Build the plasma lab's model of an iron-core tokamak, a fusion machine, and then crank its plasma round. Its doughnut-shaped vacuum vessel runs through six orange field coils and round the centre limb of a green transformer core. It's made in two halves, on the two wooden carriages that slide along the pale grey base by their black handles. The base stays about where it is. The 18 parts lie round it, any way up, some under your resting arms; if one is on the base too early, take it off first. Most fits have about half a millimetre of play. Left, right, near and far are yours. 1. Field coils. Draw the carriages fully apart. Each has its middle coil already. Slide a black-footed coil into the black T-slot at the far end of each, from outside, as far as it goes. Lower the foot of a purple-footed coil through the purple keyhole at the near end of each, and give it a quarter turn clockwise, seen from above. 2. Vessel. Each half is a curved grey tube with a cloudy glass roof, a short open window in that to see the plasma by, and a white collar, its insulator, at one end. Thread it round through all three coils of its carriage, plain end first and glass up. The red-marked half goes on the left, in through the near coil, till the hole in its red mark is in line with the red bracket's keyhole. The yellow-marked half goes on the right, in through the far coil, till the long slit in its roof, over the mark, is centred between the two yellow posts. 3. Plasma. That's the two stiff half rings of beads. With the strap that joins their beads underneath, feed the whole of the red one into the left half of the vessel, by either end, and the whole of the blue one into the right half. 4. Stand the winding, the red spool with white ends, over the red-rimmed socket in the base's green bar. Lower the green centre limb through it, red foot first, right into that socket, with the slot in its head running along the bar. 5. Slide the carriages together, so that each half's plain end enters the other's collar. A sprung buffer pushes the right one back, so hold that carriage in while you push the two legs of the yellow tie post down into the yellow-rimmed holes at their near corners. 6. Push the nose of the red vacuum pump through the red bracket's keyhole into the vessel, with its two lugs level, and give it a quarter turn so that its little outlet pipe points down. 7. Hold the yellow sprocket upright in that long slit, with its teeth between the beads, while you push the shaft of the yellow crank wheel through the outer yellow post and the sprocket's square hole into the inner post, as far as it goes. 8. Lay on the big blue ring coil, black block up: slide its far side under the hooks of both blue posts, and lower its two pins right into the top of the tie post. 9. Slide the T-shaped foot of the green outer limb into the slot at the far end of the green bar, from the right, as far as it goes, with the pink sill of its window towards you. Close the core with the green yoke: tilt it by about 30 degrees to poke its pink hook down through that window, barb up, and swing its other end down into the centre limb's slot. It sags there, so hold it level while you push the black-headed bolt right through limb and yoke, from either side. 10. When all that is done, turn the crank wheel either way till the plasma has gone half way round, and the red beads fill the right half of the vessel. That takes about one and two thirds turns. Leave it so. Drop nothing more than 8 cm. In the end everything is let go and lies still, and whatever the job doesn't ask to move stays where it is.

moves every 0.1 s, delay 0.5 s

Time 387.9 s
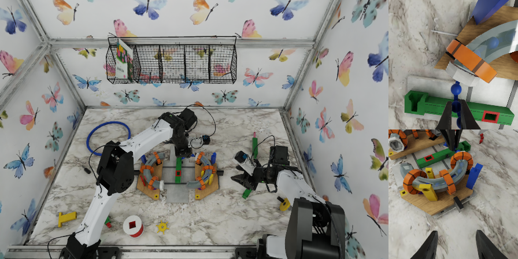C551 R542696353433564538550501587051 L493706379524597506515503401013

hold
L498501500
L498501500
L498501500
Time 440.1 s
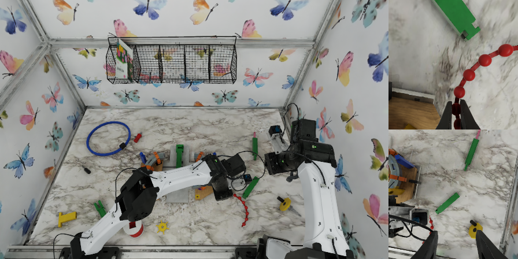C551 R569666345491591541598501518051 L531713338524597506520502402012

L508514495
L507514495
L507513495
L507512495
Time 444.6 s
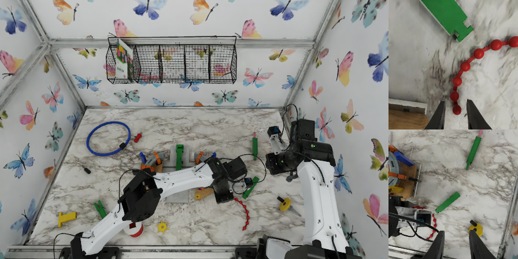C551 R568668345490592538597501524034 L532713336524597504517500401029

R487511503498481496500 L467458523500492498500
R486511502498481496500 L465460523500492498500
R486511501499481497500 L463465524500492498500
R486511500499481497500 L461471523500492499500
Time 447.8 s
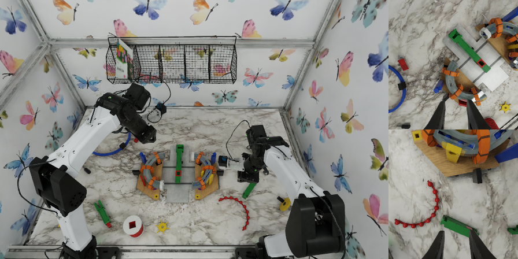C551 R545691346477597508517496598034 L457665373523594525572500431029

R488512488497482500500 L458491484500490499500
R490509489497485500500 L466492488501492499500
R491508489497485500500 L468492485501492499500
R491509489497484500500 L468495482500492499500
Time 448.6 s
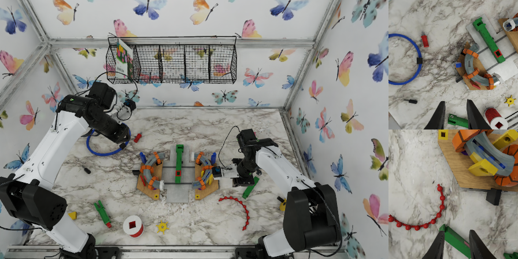C551 R540697344477597500490497599034 L435659369519593531584501446029

R490511485496483501500 L463498473500488499500
R492509487496486500500 L472497478500491499500
R493509488496488500500 L475500476501491499500
R494511488497489500500 L475505473500491499500
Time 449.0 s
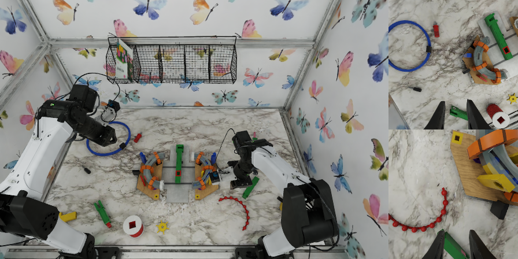C551 R537699342477597496478498597034 L425657365516593534589501455029

R493513487496489500500 L470508470500488499500
R495509488496492500500 L480503480502492499500
R496508491497494500500 L487508483502494499500
R497507491497496501500 L490514486501495499500
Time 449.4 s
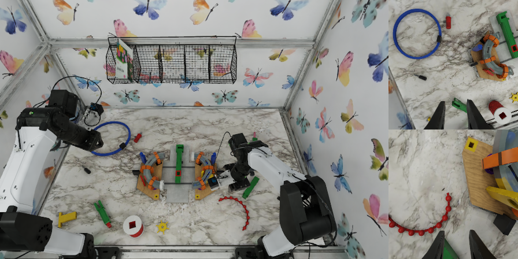C551 R535702341477597493465499594034 L415655359513592537594501465029

R497509491497497500500 L488517487501495499500
R497508491497497500500 L489513490502495500500
R497507492497497500500 L491509494503496500500
R498505492496498500500 L494506497503498500500
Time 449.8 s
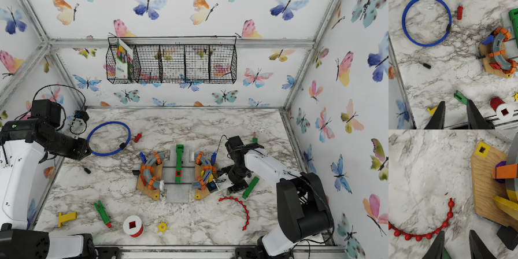C551 R533705339478597491458499591034 L407656351509592539597501476029

R498504492496498500500 L495506498503498500500
R498504491496498500500 L496507498503498500500
R498504491496498500500 L497509497503498500500
R499504490496498499500 L496509498503498500500
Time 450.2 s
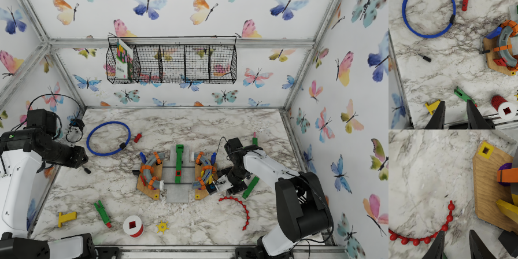C551 R532708339478597491456498590034 L403662346507592538598500482029

R499504490496498499500 L496508498502498500500
R499503490496498499500 L496506500
R500503491496499499500 L497504500
R500502491496499499500 L498502500
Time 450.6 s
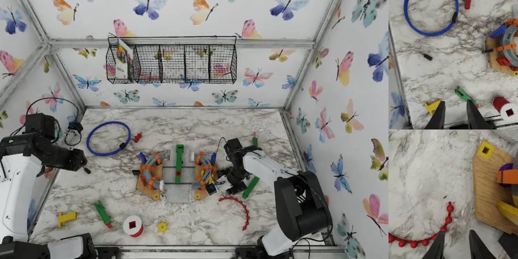C551 R532708339477597491456498590034 L402664345507592539599500483029

R500502491496499499500 L499502500
R500502491496499499500 L499502500
R501501492496500499500 L499502500
R501500494497500500500
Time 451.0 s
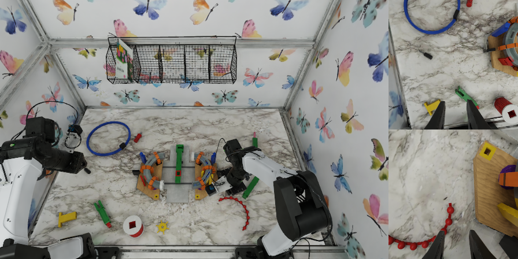C551 R532709339477597491456498590034 L402665344506592539599500484029

R501500496
R500500498
hold
hold
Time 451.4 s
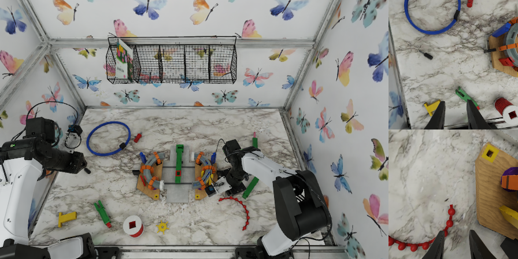C551 R532710338478597489455500589034 L401666344506592539599500484029

hold
hold
R500504501
R499508500500500499500
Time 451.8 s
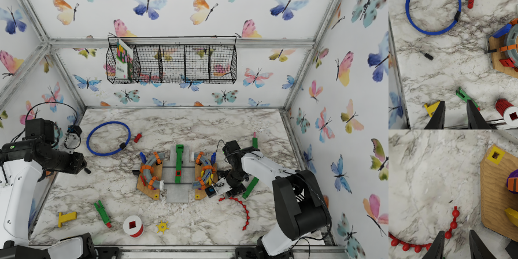C551 R532710337478597487455502589034 L401666344506591541599500485029

R497515500
R495518502501500498500
R494518504
R495511507503501499500
R496509508504502499500
R497508508504502499500
R497510506503501499500
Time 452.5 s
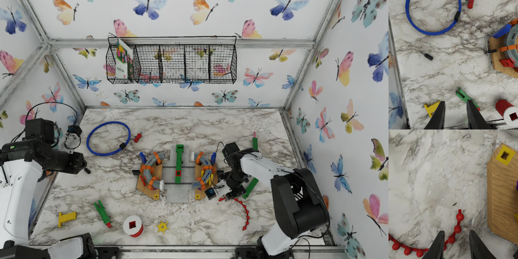C551 R531713334479596484454505589034 L401666345506591541599500485029

R498511505503501499500
R498508506503501499500
R498507506503501499500
R497507506503501499500
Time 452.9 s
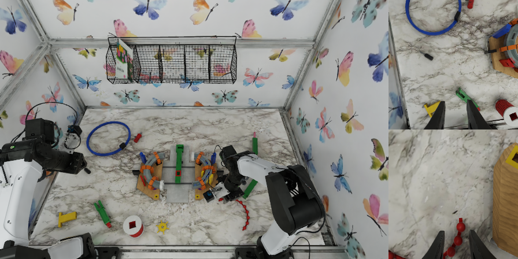C551 R530716334479597484454505589034 L401666345506591541599500485029

R498506506503501499500
R499505505503501499500
R499502506503501499500
R499502506503501499500
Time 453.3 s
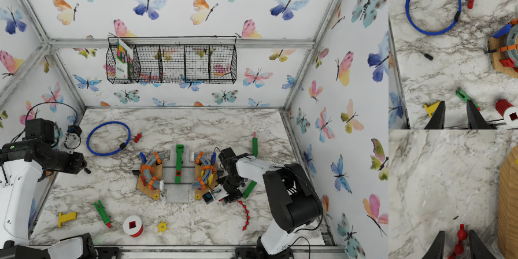C551 R530719334479596484454505589034 L401666345506591541599500485029

R500502506503501499500
R500502506503501499500
R500502506503501499500
R500502506503501499500
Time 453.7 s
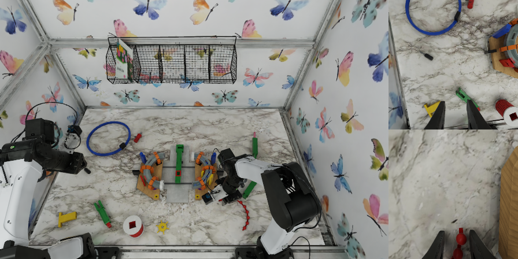C551 R529720334479597484454505589034 L401666345506591541599500485029

R499502506503501499466
R500502506503501499466
R501502503502501498487
R501501503501501498489
R501501503502500498489
R501501503502500498489
R501501503
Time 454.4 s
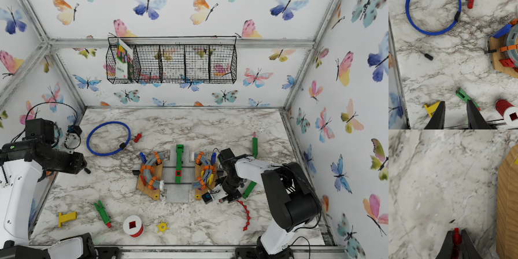C551 R529720335479597485454504589012 L401666345506591541599500485029

R501501503
R501501503
R501501503
R501501503
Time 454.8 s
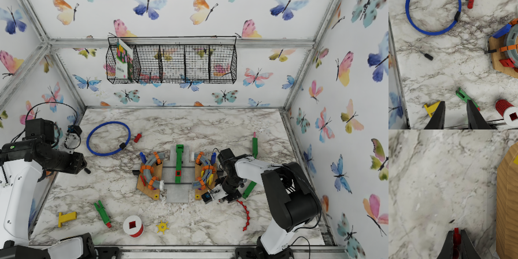C551 R529720335479597485455504589012 L401666345506591541599500485029

R501501503
R501501503
R501501503
R501500503 L505504502499499500500
R501498503 L510508504497498500500
R501494503 L520516508495496502500
R501489503 L527522513494495503500
R501488503 L524522514494493504500
R500480506501501498490 L523522514496490505500
R498472509502503498490 L524521514498489507500
R496466512502504498490 L529522513498489508500
R495460513502507496490 L530523512500488508500
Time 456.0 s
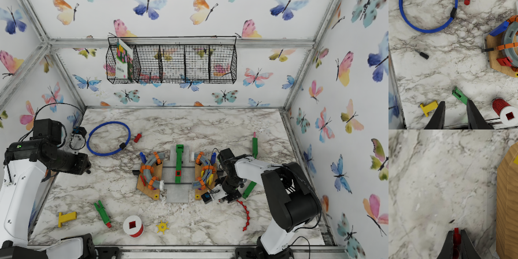C551 R529720335480597485455504589012 L408670345507593536599499483029

R495457513501509493490 L530522510502487509500
R495454514501511492490 L531521507504487509500
R497452512500514491490 L532519505507488509500
R499452509499516490490 L532519503509488508500
